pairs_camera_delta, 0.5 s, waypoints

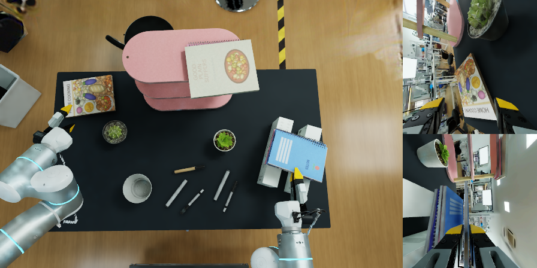R 339 135 1000, -2 -92 39, 7 -39 -92, 9. L -534 -75 1140, 26 -62 74, -21 71 67, 90. Camera 1207, 0 -18 -98

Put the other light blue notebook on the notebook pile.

R: position x=+1 y=-13 z=+1 rotation rx=-14.6 ry=+2.5 rz=-1.5 grip=+70 | L: position x=+0 y=+0 z=+0 rotation rx=+0.0 ry=+0.1 rz=+0.0 grip=-1
